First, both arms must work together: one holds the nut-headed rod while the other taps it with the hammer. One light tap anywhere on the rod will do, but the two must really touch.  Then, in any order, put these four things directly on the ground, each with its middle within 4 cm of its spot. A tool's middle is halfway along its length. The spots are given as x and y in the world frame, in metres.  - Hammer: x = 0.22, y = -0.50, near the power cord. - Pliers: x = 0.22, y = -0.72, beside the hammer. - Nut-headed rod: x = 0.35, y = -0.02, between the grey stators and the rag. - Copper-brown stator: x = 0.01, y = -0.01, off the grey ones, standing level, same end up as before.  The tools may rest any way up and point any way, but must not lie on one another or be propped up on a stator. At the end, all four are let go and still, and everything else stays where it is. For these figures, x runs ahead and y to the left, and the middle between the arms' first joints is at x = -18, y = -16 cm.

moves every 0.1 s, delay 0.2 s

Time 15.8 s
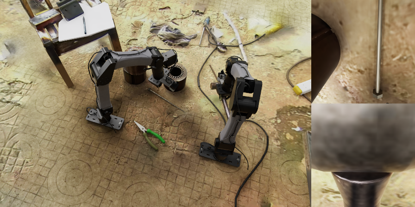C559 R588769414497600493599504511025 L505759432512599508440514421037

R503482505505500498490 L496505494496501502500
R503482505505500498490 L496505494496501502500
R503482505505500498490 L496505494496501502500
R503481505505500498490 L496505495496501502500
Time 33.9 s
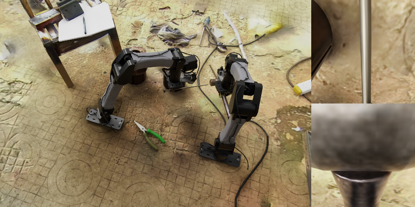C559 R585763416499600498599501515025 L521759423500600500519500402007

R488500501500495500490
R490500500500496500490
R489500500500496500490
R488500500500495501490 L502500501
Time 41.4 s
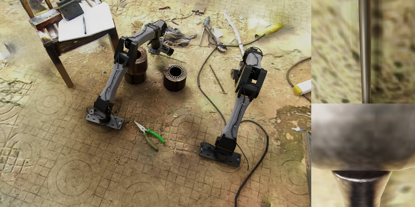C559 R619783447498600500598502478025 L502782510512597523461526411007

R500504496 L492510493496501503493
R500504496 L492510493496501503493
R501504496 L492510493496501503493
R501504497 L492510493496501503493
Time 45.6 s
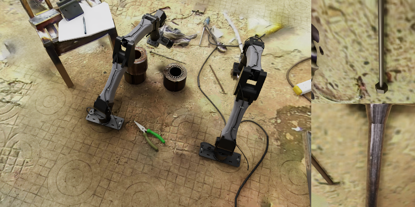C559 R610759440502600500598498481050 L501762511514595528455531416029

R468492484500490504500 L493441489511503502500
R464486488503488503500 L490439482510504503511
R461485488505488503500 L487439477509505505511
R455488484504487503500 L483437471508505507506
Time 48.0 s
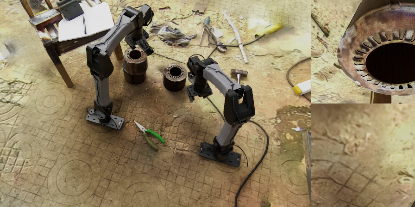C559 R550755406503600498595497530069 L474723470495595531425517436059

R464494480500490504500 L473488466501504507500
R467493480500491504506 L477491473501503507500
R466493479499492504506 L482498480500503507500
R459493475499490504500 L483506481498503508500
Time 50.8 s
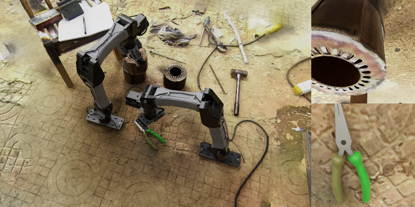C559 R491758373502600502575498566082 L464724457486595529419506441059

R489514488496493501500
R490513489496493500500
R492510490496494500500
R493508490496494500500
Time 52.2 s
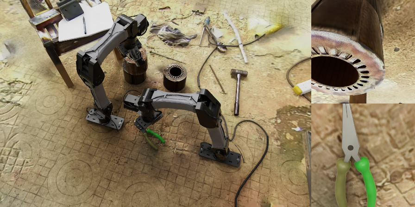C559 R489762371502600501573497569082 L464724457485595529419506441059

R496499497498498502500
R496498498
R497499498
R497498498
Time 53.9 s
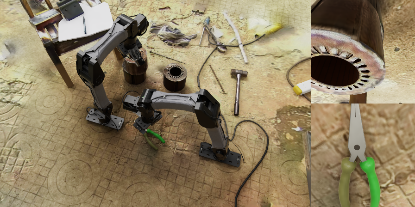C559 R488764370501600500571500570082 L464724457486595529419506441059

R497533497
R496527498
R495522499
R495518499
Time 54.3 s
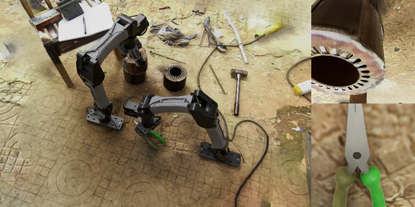C559 R489774369503600499570499571082 L464724457486595529419506441059

R497516499
R498514498
R499513498
R499512498
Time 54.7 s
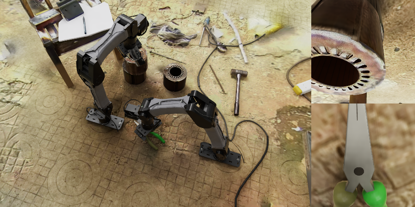C559 R488779369502600499570499571082 L464724457486595529419506441059

R500513498
R501511498
R501509498
R501505498
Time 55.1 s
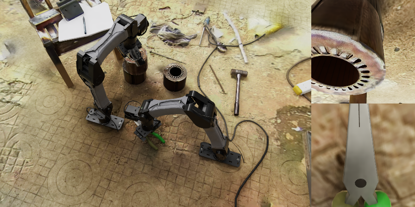C559 R487782369501600499570500571082 L464724457486595529419506441059

R501504498
R502504498
R502504498
R502503498
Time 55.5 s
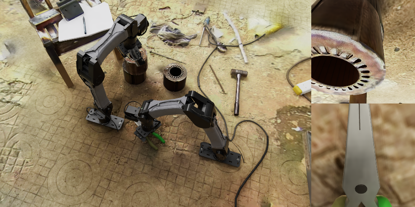C559 R487782369501600500570500571082 L464724457486595529419506441059

R503503497
R503503497
R503504497
R503503497
R503503497
R503503498
R503503497
R503503497
R503503497
R503503497
R503503498
R502503498
R501502499
R501502499
R501502499
R501502499
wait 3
R501502500
R500502500
R500502500500499500460
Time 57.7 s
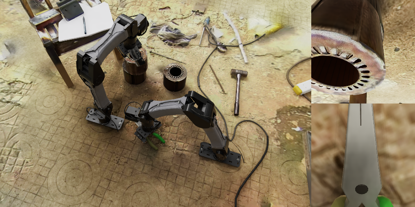C559 R488783368501600499570500572083 L464724457486595529419506441059

R500501500500500500460
R500500500500500500460
R500500500500500500460
R500500500500500500460
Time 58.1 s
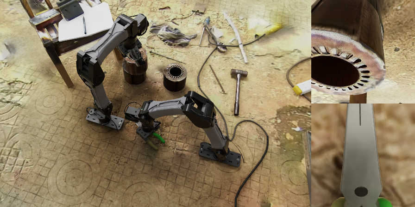C559 R488784368501600499570500572059 L464724457486595529419506441059

R500500500500500500460
R500486500
R500473500
R504455501
R507438502
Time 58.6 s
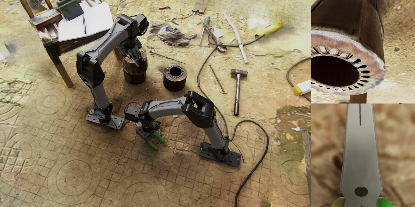C559 R488784368501600499570500572059 L464724457486595529419506441059

R520428507
R535422511501500504490
R533437509501500503490
R539455511
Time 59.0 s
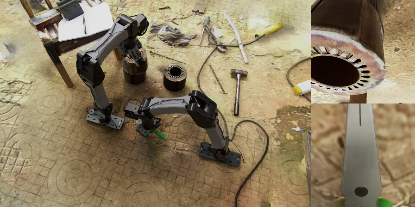C559 R490774368503600498569500573059 L464724457486595529419506441059

R545474509
R552480509
R541479508
R537478509
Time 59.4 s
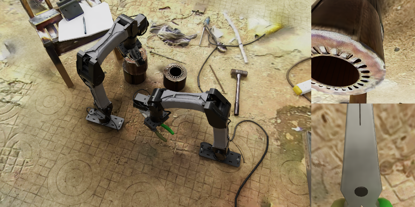C559 R500763371501600498569501572059 L464724457486595529419506441059

R538482509
R547486510
R536485510
R534485510502499502490
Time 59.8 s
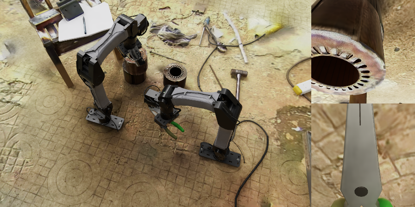C559 R512762374503600497569500572059 L464724457486595529419506441059

R536486510502498502490
R546489510
R536487509
R535487507502498502490
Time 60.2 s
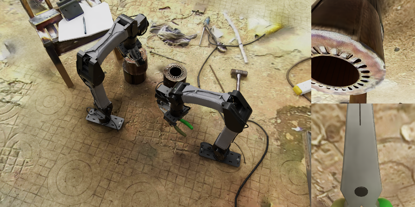C559 R523761377502600497570501572060 L464724457486595529419506441059

R537489507502498501490
R546490508
R536489507
R535489505502497501490
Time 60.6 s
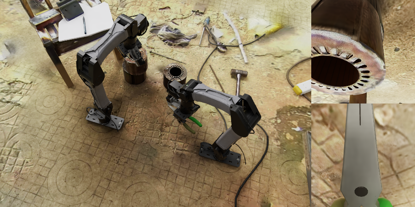C559 R534761380501600497570501571060 L464724457486595529419506441059

R539491505502496500490
R547492506501497500490
R536491504
R535491503501496500490
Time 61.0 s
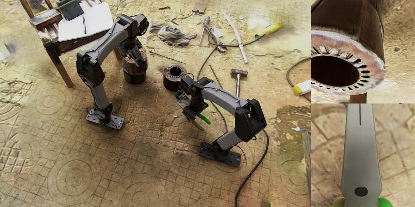C559 R545760384500600498571501571060 L464724457486595529419506441059

R537491502501495500490
R546492504501497499490
R535491501501497499490
R534492500501495499490
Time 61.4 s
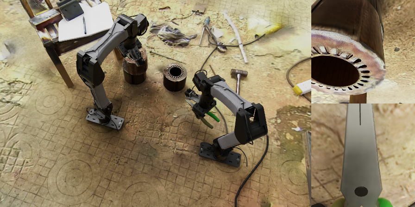C559 R555760387500600497571502571060 L464724457486595529419506441059

R537492501501495499490
R545492503501497499490
R533492501501497499490
R532492502501495499490
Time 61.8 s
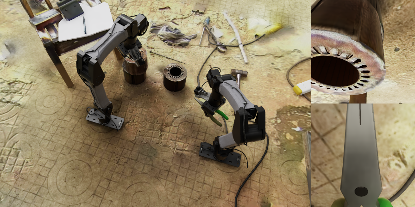C559 R568760390500600498571502570060 L464724457486595529419506441059

R535492505501495499490
R544492508501497499490
R533491508502497499490
R532488513504495498490
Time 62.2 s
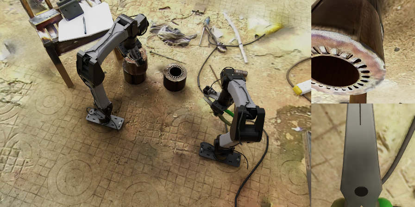C559 R580761390499600496571503570060 L464724457486595529419506441059

R536486516505495498490
R545487519505497498490
R536487516505498498490
R536487516505496497490
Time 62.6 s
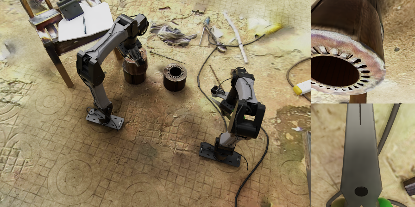C559 R590762392498600494571506571060 L464724457486595529419506441059

R539487516505496497490
R547487518505497497490
R538488514505499497490
R537487514504498497490
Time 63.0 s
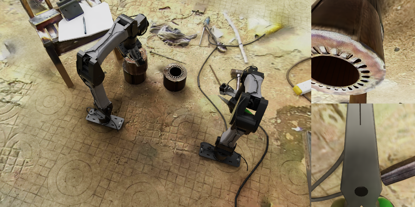C559 R601762395497600494570506571060 L464724457486595529419506441059

R539487513504498497490
R547487516503498497490
R537487510503499497490
R536487510503498497490
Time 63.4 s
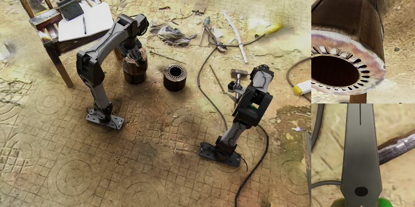C559 R612762399498600496569505572060 L464724457486595529419506441059

R538487509502498497490
R547487512502499497490
R537487507
R534487504
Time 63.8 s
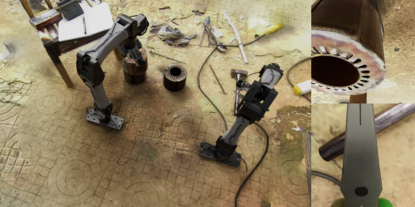C559 R623763403498600497569503573060 L464724457486595529419506441059

R535487504
R544487507
R535487503
R533488501
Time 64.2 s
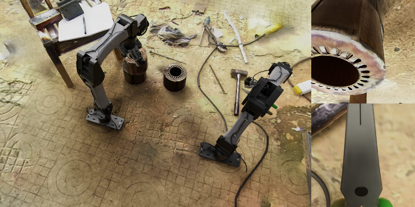C559 R635763406499600499569501573060 L464724457486595529419506441059

R532488500
R541488504
R532489500
R530493498
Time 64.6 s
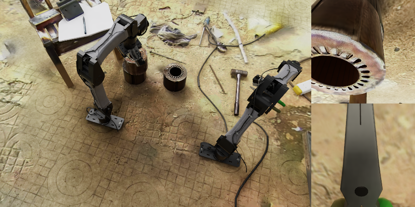C559 R647764410500600499568501573060 L464724457486595529419506441059

R529497497
R537500501
R529498498
R523505495
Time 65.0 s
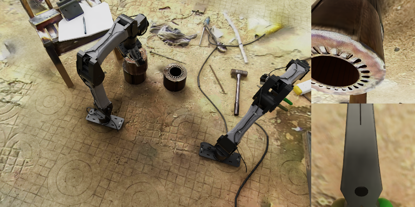C559 R658766413500600499568500573060 L464724457486595529419506441059

R518510495
R520514498
R518509497
R515506496
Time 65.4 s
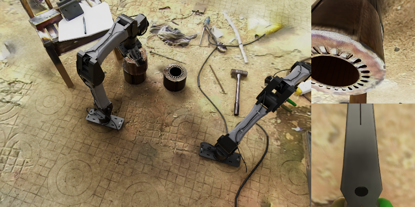C559 R665772414499600498568502573060 L464724457486595529419506441059

R514502498502501497490
R513502500502501496490
R511506498501501497490
R508509496
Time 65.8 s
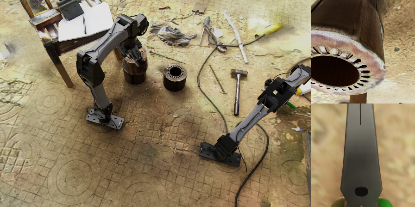C559 R667778414498600497568503573060 L464724457486595529419506441059

R506506495
R506504495
R506503495
R506504494
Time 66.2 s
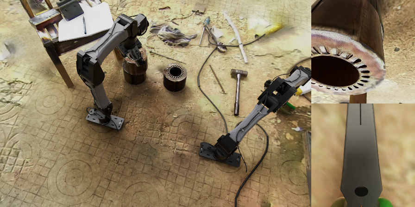C559 R668781414499600498568502574060 L464724457486595529419506441059

R505505494
R506503494
R506501494
R506501495
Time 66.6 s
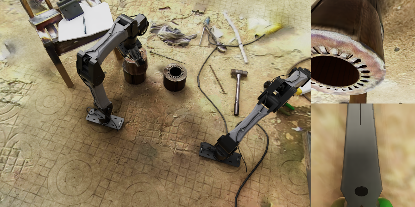C559 R668783414499600498568502574060 L464724457486595529419506441059

R506501495
R506501495
R506501494
R506501494
R506501495
R506501495
R506498495 L497508500499500501500
R506495495 L494516500497500502500
R506495495500502499524 L491524500495500503500
R506495495500502499524 L492528502494501502500
R506481495500502499521 L493528506497501501500
R505468495 L496529508
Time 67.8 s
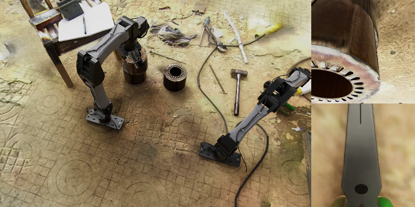C559 R668783414499600498568502574071 L462729456482595525419501441059

R500454497500501499495 L499525508
R494445497499501499495 L500520508501501497500
R487443495 L501515508502501497500
R487453493 L501511506501501497500
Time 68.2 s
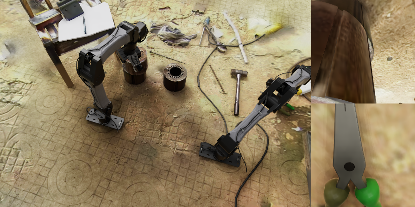C559 R670777415501600500568499573079 L460737457480595522419496441059

R480453495499502501487 L500508504501501497500
R470454498498502501487 L499508503
R465445502499502500493 L498509502
R471446502 L499507502
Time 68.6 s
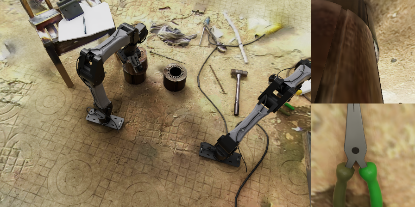C559 R669769415500600499568500573069 L460740459480595523419498441059

R471448502502503497492 L499504502
R472454499502504497492 L499503501
R470459498501504498500 L499503500
R470465499500503499500 L499503499
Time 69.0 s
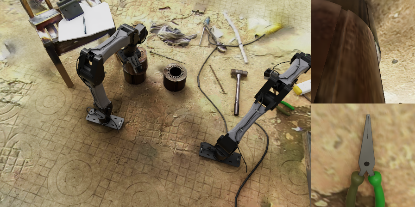C559 R661760419500600499567500575060 L460741459481595523419498441059

R474471498500503500500 L499503499
R478475495499504500500 L499503499
R481476493499504500500 L498503499
R482476494500504499500 L499503499
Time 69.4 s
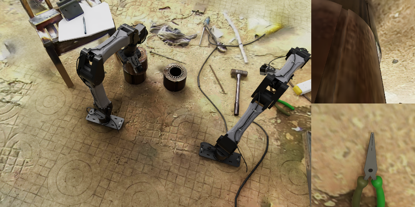C559 R654755422501600500566499575058 L460741459481595523419498441059

R482475494500503499500
R483475494500503499500
R485475495501503498500
R486476493500503499500
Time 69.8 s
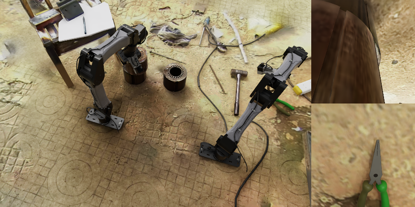C559 R651754422501600500567500574058 L460742459480595523419498441059

R488477492500503499500
R491478493500503499500
R492478492500503498500 L500498499
R493478492500503498500 L500498500
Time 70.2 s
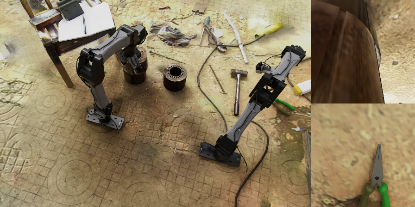C559 R649754423501600500567500574058 L460743459481596523419498442059

R493478492
R493478492
R493478492
R493478492
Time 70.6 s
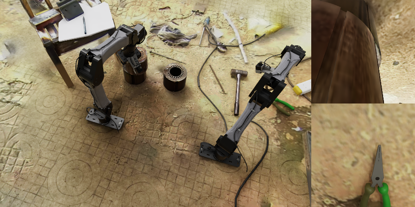C559 R648754423500600500568500574058 L460742459482596523419499442059

R494478492
R494478491
R494480492
R495484493
R496487494
R496488494
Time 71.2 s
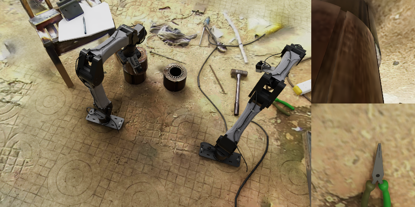C559 R648751423501600500568499573058 L460742459482596523419499442059

R496488494
R496488494
R496488494
R496488494
R496488494
R496488494
R496488494
R496488494
R496488494
R496488494
R496489495
R498491497
R499496498
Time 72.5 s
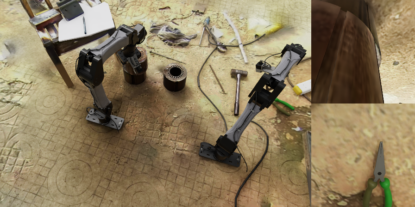C559 R647750422502600500569499573058 L460742459482596523419499442059

hold
L500500500500500500460
L500500500500500500460
L498500497499500501460
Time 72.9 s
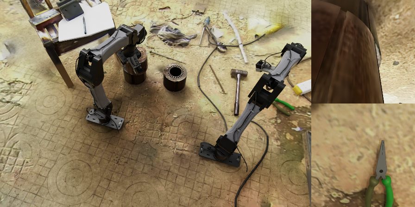C559 R646748421502600500569499572058 L460742460483596524419500442051

L496501495498499502462
L496501495498499502462
L496501495498499502462
L496501495
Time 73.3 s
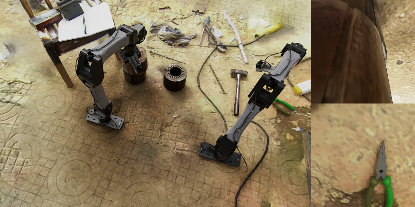C559 R646748421502600500569499572058 L461742461484595525419501442039

L496501495
L496501495
L497501495
L497501495
L497501495
L497501495
L497501495
L501492504504499499490
L504482514510499497490
L507473524516499495490
L511464533522499493490
L510464532522499493490
L510465531522499493490
L510465531521499493490
L510465531521499493490
L510465531521499493490
L510465531521499493490
L510465531521499493490
L510465531521499493490
L510466531521499493490
L510466530521499493490
L510466530521499493490
L510466530521499493490
L510466530521499493490
L510466530521499493490
L511474518515497494490
L513481505509496494490
L514487496504494494490
L513491489500492494490
L514494484497493494490
L518494484498491494490
L522494483498488494490
L525494483498486493490
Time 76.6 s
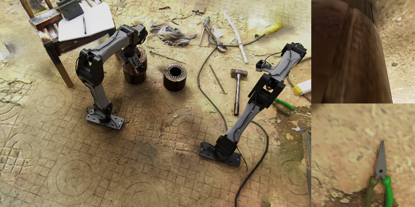C559 R646748421502600500569499572058 L461742459482595524423501436039

L527494485498487493490
L528495487499488492490
L528495490500490492490
L528495492500491492490
